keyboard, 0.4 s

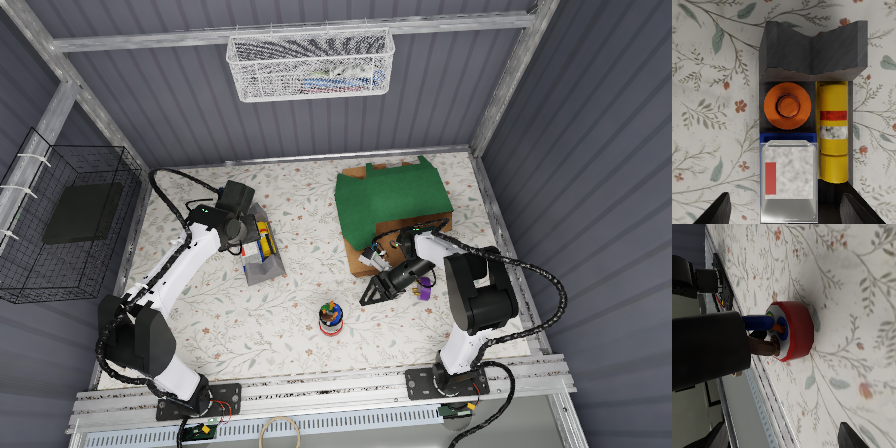R 70 887 291, -76 50 -41, 39 86 34, 61. L -267 818 449, -13 91 40, 94 -1 34, 62. Camera 962, -1 86 51, 100 1 0

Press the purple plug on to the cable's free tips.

R> x1 L> a1 f6 k1 j1 x1
